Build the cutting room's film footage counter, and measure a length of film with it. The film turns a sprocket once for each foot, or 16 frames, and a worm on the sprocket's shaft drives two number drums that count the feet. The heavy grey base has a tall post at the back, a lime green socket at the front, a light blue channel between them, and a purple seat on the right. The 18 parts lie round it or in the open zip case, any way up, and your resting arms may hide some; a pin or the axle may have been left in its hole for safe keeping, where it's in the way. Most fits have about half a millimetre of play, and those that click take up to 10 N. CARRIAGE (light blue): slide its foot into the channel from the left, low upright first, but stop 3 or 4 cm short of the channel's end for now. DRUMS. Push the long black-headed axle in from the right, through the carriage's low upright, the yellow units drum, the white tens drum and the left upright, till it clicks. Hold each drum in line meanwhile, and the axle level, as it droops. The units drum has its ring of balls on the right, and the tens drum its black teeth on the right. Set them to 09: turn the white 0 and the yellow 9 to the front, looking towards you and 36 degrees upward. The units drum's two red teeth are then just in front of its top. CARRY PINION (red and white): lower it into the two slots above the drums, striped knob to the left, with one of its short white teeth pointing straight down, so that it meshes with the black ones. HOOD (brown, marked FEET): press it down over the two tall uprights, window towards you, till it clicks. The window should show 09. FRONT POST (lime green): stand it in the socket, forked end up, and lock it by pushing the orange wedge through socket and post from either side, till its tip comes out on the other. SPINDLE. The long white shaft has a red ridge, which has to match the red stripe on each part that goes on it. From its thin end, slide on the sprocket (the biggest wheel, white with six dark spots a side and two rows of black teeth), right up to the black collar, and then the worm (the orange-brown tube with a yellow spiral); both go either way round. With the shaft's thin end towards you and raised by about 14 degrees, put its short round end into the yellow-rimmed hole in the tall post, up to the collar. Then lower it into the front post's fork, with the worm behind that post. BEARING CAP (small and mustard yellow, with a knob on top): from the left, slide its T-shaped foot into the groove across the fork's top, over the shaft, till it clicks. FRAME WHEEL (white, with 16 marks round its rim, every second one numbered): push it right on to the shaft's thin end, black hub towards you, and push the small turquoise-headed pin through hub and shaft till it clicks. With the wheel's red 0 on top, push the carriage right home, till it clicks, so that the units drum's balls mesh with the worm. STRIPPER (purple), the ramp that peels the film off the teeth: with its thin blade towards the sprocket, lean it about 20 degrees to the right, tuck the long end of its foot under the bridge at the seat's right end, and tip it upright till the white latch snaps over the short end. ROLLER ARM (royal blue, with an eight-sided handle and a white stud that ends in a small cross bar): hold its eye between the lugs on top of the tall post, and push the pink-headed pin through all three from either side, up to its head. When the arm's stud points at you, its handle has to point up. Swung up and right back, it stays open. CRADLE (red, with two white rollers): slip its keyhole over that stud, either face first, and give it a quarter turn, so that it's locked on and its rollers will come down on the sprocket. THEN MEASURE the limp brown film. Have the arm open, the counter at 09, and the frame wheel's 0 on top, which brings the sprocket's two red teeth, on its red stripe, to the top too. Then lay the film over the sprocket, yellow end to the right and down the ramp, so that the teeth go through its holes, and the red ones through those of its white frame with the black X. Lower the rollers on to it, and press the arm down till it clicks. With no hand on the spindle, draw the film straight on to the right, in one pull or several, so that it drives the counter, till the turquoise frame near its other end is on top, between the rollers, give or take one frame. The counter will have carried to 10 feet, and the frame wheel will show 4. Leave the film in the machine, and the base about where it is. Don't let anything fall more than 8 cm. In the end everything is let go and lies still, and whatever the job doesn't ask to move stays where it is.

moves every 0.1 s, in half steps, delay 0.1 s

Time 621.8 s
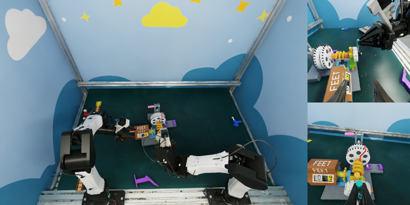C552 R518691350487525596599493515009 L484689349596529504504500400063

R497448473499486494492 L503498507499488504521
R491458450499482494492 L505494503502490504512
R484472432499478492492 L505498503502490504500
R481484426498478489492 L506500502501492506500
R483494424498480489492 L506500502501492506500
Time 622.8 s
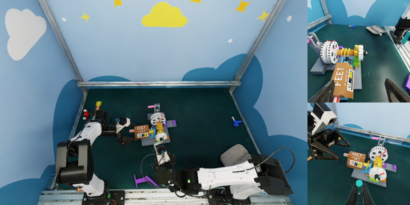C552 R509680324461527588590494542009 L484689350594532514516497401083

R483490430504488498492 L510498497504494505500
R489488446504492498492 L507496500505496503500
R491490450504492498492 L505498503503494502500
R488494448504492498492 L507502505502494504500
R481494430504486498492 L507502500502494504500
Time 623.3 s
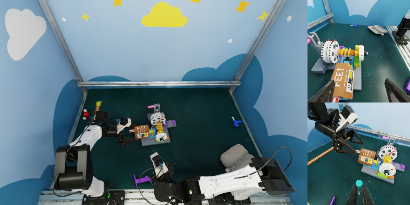C552 R504678310450526582585495553009 L485689350593533517519497402083

R486496446505490496492 L505498503503496502500
R485502448505490493492 L504498505503494502500
R482508446505490493492 L505500503502494501500
R474510430505486493492 L506500502502494504500
R480512445506488492492 L505496503503494502500
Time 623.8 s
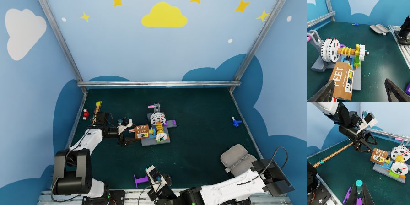C552 R498676294438525574576497564009 L486690349592535520523497403083

R480512445507486493492 L504498505503492502500
R480512442507484493492 L505500503500490503500
R477510442506484495492 L505498503500492503500
R482510456506486495492 L505498506502490504500
R488512475506488495492 L507500507502488504500
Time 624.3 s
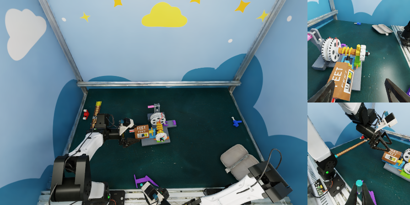C552 R495676282430525567568496573009 L487689349590536524527496404083

R492512487505492493492 L508502506499484504500
R496516492505494493492 L509500509501482506500
R498518496505498493492 L508498513501480506500
R498518499505498493492 L507498515501480506500
R498518499505498493492 L507500515501478506500
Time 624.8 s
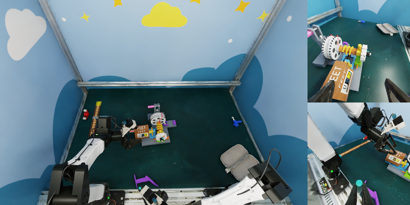C552 R494675281428525565566496575009 L490691349586540531536494407083

R498518499505498493492 L507502515501476506500
R500518500503500495492 L510502514501474506500
R502518501503500495492 L508500516501472506500
R502514501 L509498519501472506500
R502508501 L509498519503472507500
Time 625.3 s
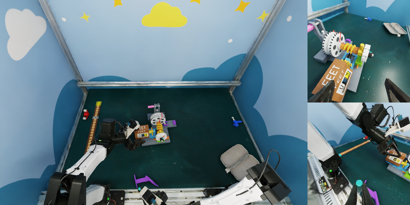C552 R494677281428525565566493575009 L493692348580544540547492412083

L509498519503470507500
L507498517503470507500
L507498517504470505500
L506496519504470505500
L506498519504470505500
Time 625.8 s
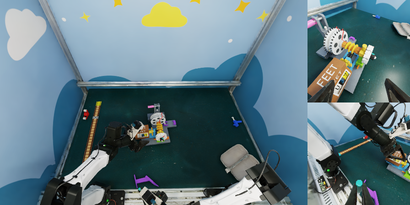C552 R493678281428525565566493575009 L496694347573549548559492419083

L505494521504470505500
L503494520505470503500
L505494518505470503500
L500492517506476502500
L501490520506476502500
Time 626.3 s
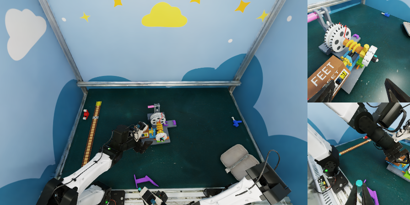C552 R493678281428525565566493575009 L500695347564553555569493428083

L501490520506474502500
L503488517506480502500
L500486517507484500500
L493484520508488499500
L497484518508492499500
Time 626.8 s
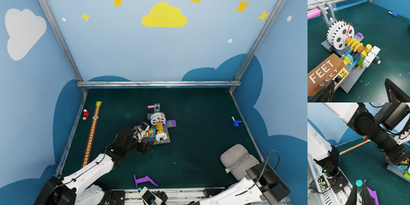C552 R493678281428525565566493575009 L500696348557555560575494434083

L500482514508494499500
L500482514508496499500
L502484511508498499500
L503484510508500499500
L503488507506500499500
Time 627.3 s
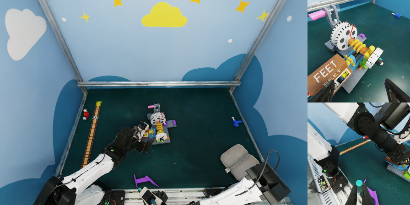C552 R493678281428525565566493575009 L500695349556554563576495436083

L502490504
L502494504
L502494501
L502494501
L502496501
hold
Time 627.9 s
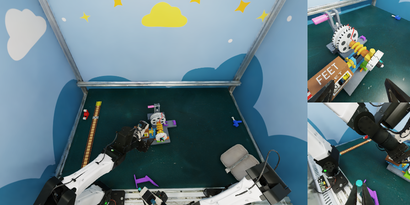C552 R493678281428525565566493575009 L500694350557553563577495436083

hold
hold
L506504499499494502500
L511506498498488503500
L514508498495480504500
L510510502492474504500
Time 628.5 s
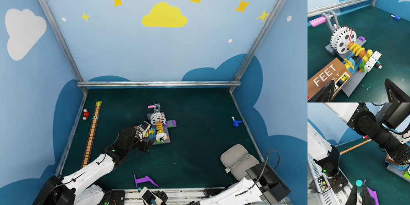C552 R494678281428525565566493575009 L503694348555553565577497436083

L504516505489468505500
L499520504488466506500
L499524502488464506500
L500526500487464508500
L500526500487464508500
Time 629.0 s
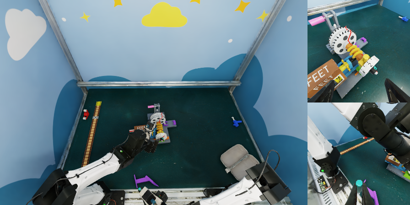C552 R494678281428525565566493575009 L508694348545556570585498447083

L497526500489464509500
L496526499489464509500
L494526498489464509500
L494526498489466509500
L492526497490466510500
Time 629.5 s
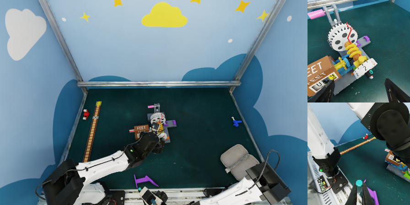C552 R494678281428525565566493575009 L513695348532560573592498461083

L491526496490466510500
L491526496491468513500
L488526496491468513500
L486526495491468513500
L485526494491470513500
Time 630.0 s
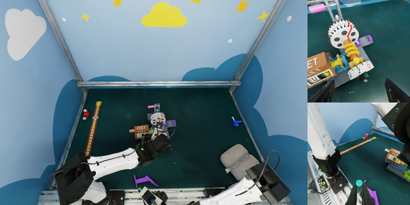C552 R494678281428525565566493575009 L517696348520563575597500474083

L485526494491470513500
L482526495492472514500
L482526495492472514500
L480526493494474515500
L480524493494474515500
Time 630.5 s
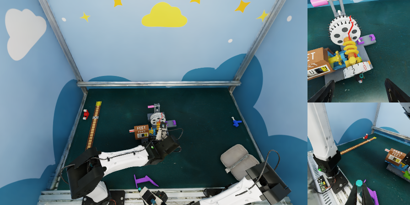C552 R494678281428525565566493575009 L520697347510566574599501486083

L479522492494474515500
L479522492493474517500
L476522493493474517500
L474522492495476518500
L471524492495476518500
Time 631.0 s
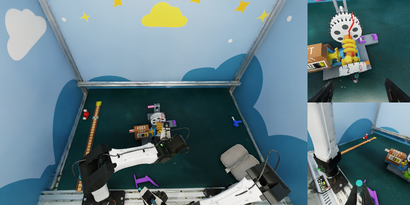C552 R494678281428525565566493575009 L523698347500568573600503497083

L471522492495476518500
L471520492495478518500
L470518491495478518500
L470518491496478519500
L471518492496478519500
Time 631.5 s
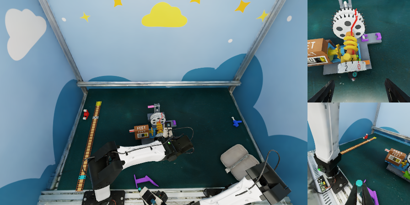C552 R494678281428525565566493575009 L524698347492570571600504507083

L473518496496482519500
L473516496497484518500
L471514496499488519500
L469514495500490517500
L467514494500492517500
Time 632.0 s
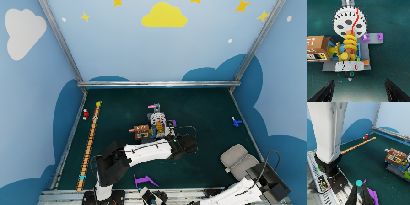C552 R494678281428525565566493575009 L525698347487571569599505513083

L469514495500494517500
L472514495500496517500
L472514495500496517500
L476512496500496514500
L481508496499498512500
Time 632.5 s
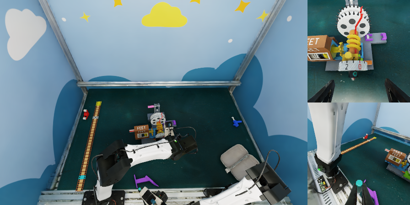C552 R494678281428525565566493575009 L523700347483570569598510515083

L487506498498498506500
L493502500
L497502500
hold
hold
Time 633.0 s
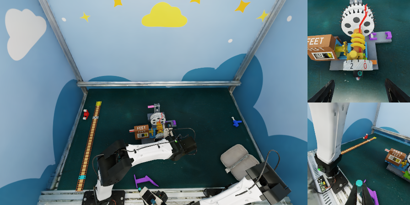C552 R494678281428525565566493575009 L522700346480570568598513515083

hold
L501512516501502498500
L502522528
L502524528
L498528530
L496524527
L495524521
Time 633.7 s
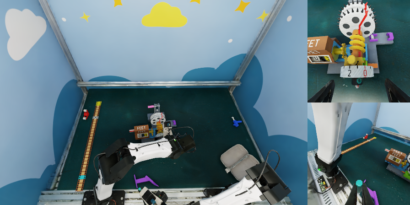C552 R494678281428525565566493575009 L521703350480570569598513515083

L496522519497502500500
L498518516
L498516513
L496516512
L495518511497502500500
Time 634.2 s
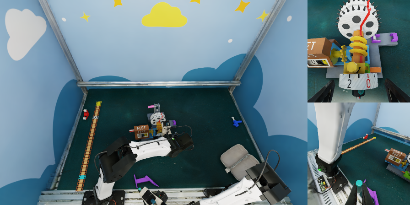C552 R494678281428525565566493575009 L520706353479569569598514516083

L495518511
L499512509
L499510504
L500508503
L500508503
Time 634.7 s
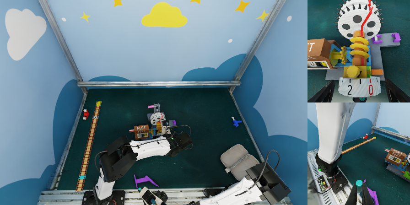C552 R494678281428525565566493575009 L519707354479569569598515516083

L500508503
L500508503
L500508500
L501506498
L501502498
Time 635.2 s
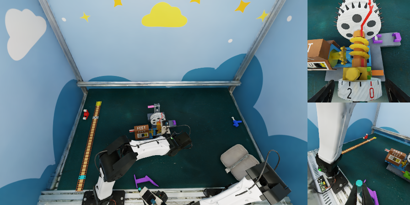C552 R494678281428525565566493575009 L519708354479570568598515515083

hold
L500498500500500500460
L500498500500500500460
L500498500500500500460
L500498500500500500460
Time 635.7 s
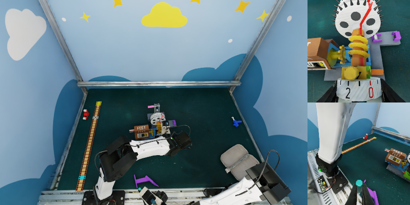C552 R494678281428525565566493575009 L519708354480571568598514514064

L499498502500500500460
L499498502500500500460
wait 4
L506498502502500490490
L513498506504500481490
L512498504504500481490
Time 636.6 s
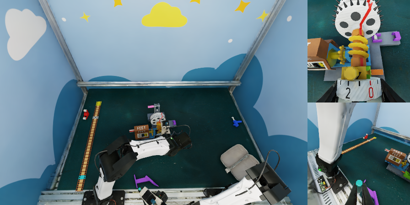C552 R494678281428525565566493575009 L519708354481570568598513514064

L514496505503500478490
L511496505504500476490
L511496505505500472490
L514496505505500469490
L514496505504500471490
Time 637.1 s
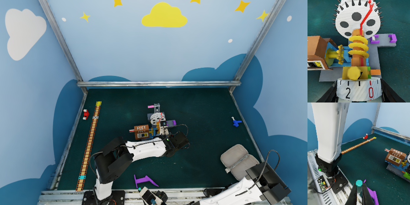C552 R494678281428525565566493575009 L519708354488571570599502515064

L514496505504500471490
L513496506505500469490
L514494505505500469490
L514494505505500469490
L514494505505500469490
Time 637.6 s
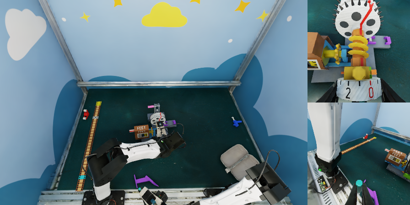C552 R494678281428525565566493575009 L519708354498571571598489514064

L514494505505500469490
L514494505505500469490
L514492505505500469490
L514492505505500469490
L511492505505500469490
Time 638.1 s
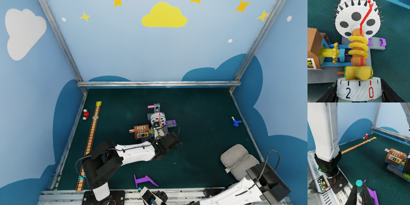C552 R494678281428525565566493575009 L520708354507569572596476514064

L509494504505500469490
L505496503503500475490
L502498501502498480490
L502500501502498487490
L502498501502498490490
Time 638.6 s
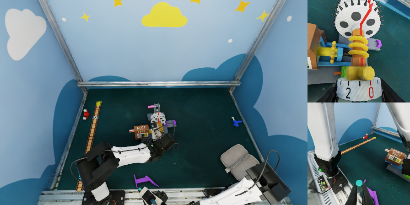C552 R494678281428525565566493575009 L520708354515566573593465513064

L500498500500500493490
L500500500500500493490
L500500500500500493490
hold
hold
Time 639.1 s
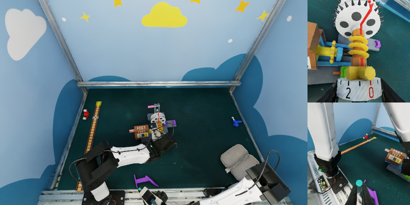C552 R494678281428525565566493575009 L520708354516566574592463513064

hold
hold
hold
hold
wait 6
L494504498498498503514
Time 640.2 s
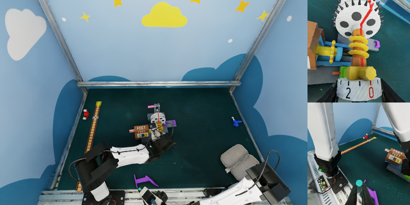C552 R494678281428525565566493575009 L520708354517566574591461513064

L488508496497496505514
L487494481497496505513
L491478464
L497462456502502501500
L501456454504504501500
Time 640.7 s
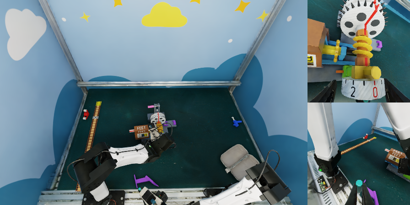C552 R494678281428525565566493575009 L518706352516567572591461515076

L500468468
L500480483
L497490490
L499492492
L502490494
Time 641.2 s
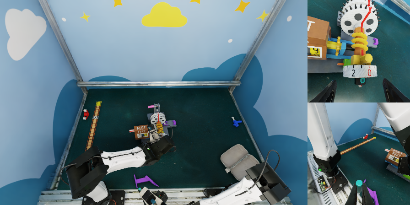C552 R494678281428525565566493575009 L518704348517567572591461514076

L502488494
L502488497
L503490500
L502492501
L502494501
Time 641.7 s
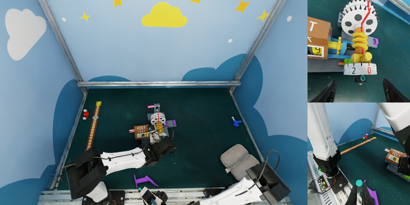C552 R494678281428525565566493575009 L518703348516566574592462514076

L504494501
L504496501
L504496501
L504496501
L503496502
L503496502
L503496502
L503496502
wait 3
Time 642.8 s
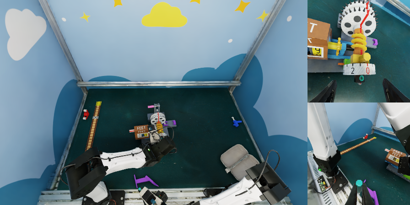C552 R494678281428525565566493575009 L518702348516565574591462513076

hold
L503496502503506500500
L508492506507512500500
L508492503510518500500
L504498501510520500500
L497506498508522503500
L494508498508522503500
L494506498509522504500
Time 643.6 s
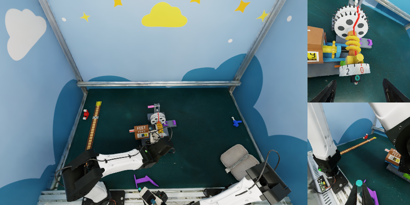C552 R494678281428525565566493575009 L519700348524561576592461502076

L494506498510522502500
L497504498510524502500
L496504499510524502500
L494502498510526502500
L495502497513526502500
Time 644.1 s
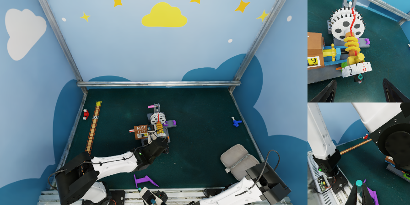C552 R494678281428525565566493575009 L517700347532557576592462490076

L493502495513528502500
L495502494513530502500
L495498494514532500500
L496498492516532502500
L497498490516534502500
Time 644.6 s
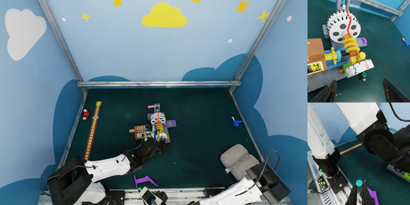C552 R494678281428525565566493575009 L514700346542553574590465474076

L495496489518536503500
L492496490519538501500
L492496487519540501500
L493496485519540501500
L494496484519540501500
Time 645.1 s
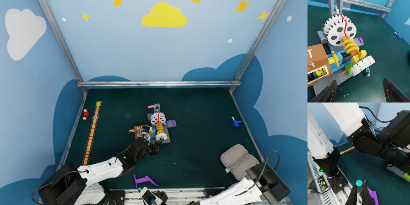C552 R494678281428525565566493575009 L510699346553548570585469457076

L495494482520540499500
L494496481522540501500
R505502503500502500492 L494496481522540501500
R508504506500506500492 L494494481522540501500
R512502525499514502492 L495492479520540499500
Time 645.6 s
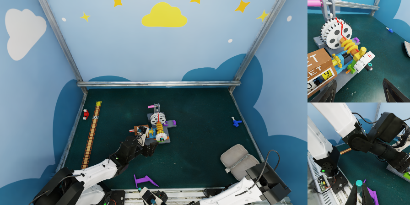C552 R494678281429525565566492575009 L506699345564543564577475441076

R514498542497520505492 L494492477520540499500
R522496567497526505492 L497494476519538501500
R528494586497528508492 L498498474517536500500
R530492590497528508492 L500500476517532500500
R536490591497526508492 L497500476514530500500
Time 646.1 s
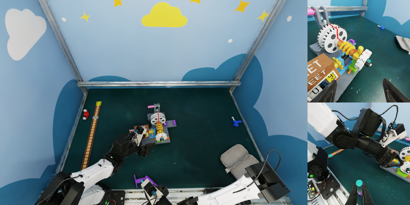C552 R497680292438526574575492566009 L503698344573538557567480428076

R535482589496524512492 L497500476514530500500
R537484590496524512492 L496500478514528500500
R535486589496522512492 L496502478514528500500
R532486586498520513492 L494504477513528499500
R531486585498520513492 L494506477512528501500
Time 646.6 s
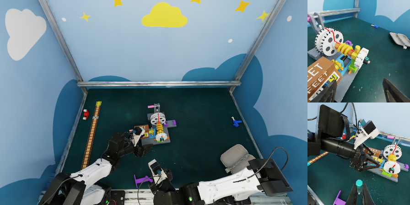C552 R504680310451526583585493552009 L500697344578535551558486420076

R529488584497518515492 L494510477512528501500
R524486583497518515492 L496512475510530500500
R527490583497516515492 L494512477509530501500
R515486555498510513492 L499508477507524500500
R516490553499510512492 L501504478507524500500
